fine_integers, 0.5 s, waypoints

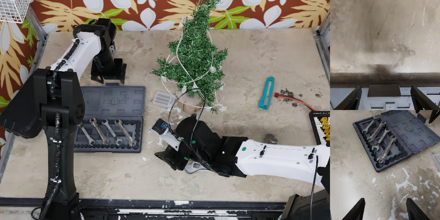R 202 43 96, 36 67 -64, 88 -48 -1, 60. L 480 236 42, 8 -1 -100, -3 -100 0, 69. Camera -119 1 853, 50 5 -86, 2 -100 -4
20177,4333,9598,-21615,-12709,-9996,5991,47999,23593,4239,31337,-424,1269,6920

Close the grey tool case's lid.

20160,4468,9953,-21399,-12709,-10164,6042,47590,23605,3902,31356,-362,962,7028
